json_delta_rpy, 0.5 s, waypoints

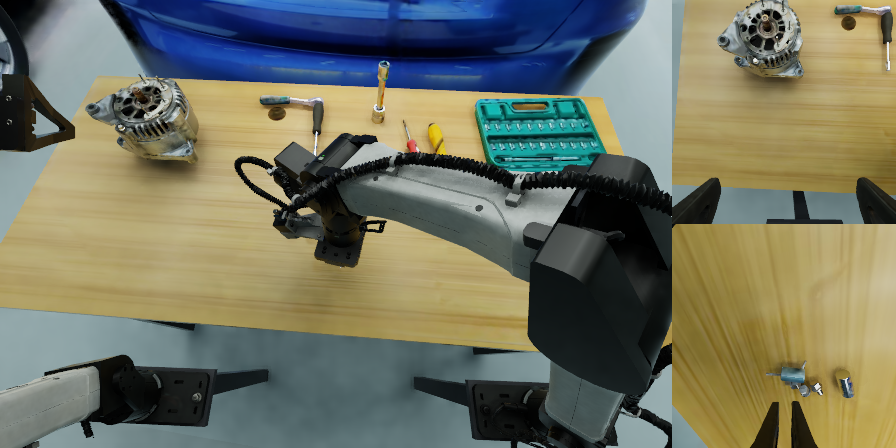R 242 -1 44, -4 -3 -100, 98 -21 -3, 10. L 279 357 316, 46 0 -89, -1 -100 -1, 94. Camera 57 -3 575, 41 3 -91, 4 -100 -2

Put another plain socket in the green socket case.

{"right": {"position": {"x": 6.3, "y": 6.1, "z": -3.0}, "rotation": {"roll": 1.3, "pitch": -1.7, "yaw": 0.0}, "grip": 0.09}, "left": {"position": {"x": -0.1, "y": 0.0, "z": 0.1}}}
